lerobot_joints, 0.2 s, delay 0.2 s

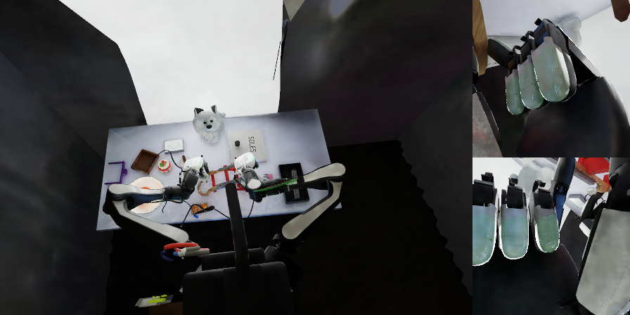R joints -14 -66 21 -71 -78 18, 330 -78 154, -2 31 -95, -100 -10 -1, 38, tips 29 99 70, 35 38 77, 15 70 -3, 30 67 -19, 44 66 -31. L joints 39 -62 43 -73 -53 95, 402 101 65, 2 -50 -86, 99 13 -5, 11, tips 9 -91 83, 7 -54 87, 16 -80 19, 36 -79 13, 54 -79 7. Camera -182 -5 1281, 48 -3 -88, -9 -100 -1
{"right_j1.pos": -14.0, "right_j2.pos": -66.4, "right_j3.pos": 21.5, "right_j4.pos": -71.2, "right_j5.pos": -78.2, "right_j6.pos": 18.1, "right_grip.pos": 39, "right_thumb_x.pos": 29.2, "right_thumb_y.pos": 98.8, "right_thumb_z.pos": 69.6, "right_index_x.pos": 34.7, "right_index_y.pos": 38.1, "right_index_z.pos": 76.7, "right_middle_x.pos": 14.7, "right_middle_y.pos": 69.7, "right_middle_z.pos": -3.3, "right_ring_x.pos": 29.8, "right_ring_y.pos": 66.9, "right_ring_z.pos": -18.7, "right_little_x.pos": 44.0, "right_little_y.pos": 66.2, "right_little_z.pos": -31.4, "left_j1.pos": 38.8, "left_j2.pos": -62.3, "left_j3.pos": 42.8, "left_j4.pos": -73.5, "left_j5.pos": -53.0, "left_j6.pos": 94.9, "left_grip.pos": 11, "left_thumb_x.pos": 9.0, "left_thumb_y.pos": -91.2, "left_thumb_z.pos": 83.5, "left_index_x.pos": 6.9, "left_index_y.pos": -53.7, "left_index_z.pos": 86.6, "left_middle_x.pos": 16.0, "left_middle_y.pos": -79.5, "left_middle_z.pos": 19.4, "left_ring_x.pos": 36.0, "left_ring_y.pos": -78.9, "left_ring_z.pos": 13.2, "left_little_x.pos": 54.0, "left_little_y.pos": -79.5, "left_little_z.pos": 7.3}

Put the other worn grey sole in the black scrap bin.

{"right_j1.pos": -22.6, "right_j2.pos": -72.8, "right_j3.pos": 24.6, "right_j4.pos": -78.9, "right_j5.pos": -79.6, "right_j6.pos": 24.9, "right_grip.pos": 40, "right_thumb_x.pos": 29.2, "right_thumb_y.pos": 98.2, "right_thumb_z.pos": 69.6, "right_index_x.pos": 34.7, "right_index_y.pos": 38.6, "right_index_z.pos": 76.5, "right_middle_x.pos": 14.7, "right_middle_y.pos": 69.7, "right_middle_z.pos": -3.3, "right_ring_x.pos": 29.8, "right_ring_y.pos": 66.9, "right_ring_z.pos": -18.7, "right_little_x.pos": 44.0, "right_little_y.pos": 66.2, "right_little_z.pos": -31.4, "left_j1.pos": 38.8, "left_j2.pos": -62.3, "left_j3.pos": 42.8, "left_j4.pos": -73.4, "left_j5.pos": -53.0, "left_j6.pos": 94.9, "left_grip.pos": 0, "left_thumb_x.pos": 9.0, "left_thumb_y.pos": -91.4, "left_thumb_z.pos": 83.5, "left_index_x.pos": 6.9, "left_index_y.pos": -53.7, "left_index_z.pos": 86.6, "left_middle_x.pos": 16.0, "left_middle_y.pos": -79.5, "left_middle_z.pos": 19.4, "left_ring_x.pos": 36.0, "left_ring_y.pos": -78.9, "left_ring_z.pos": 13.2, "left_little_x.pos": 54.0, "left_little_y.pos": -79.5, "left_little_z.pos": 7.3}
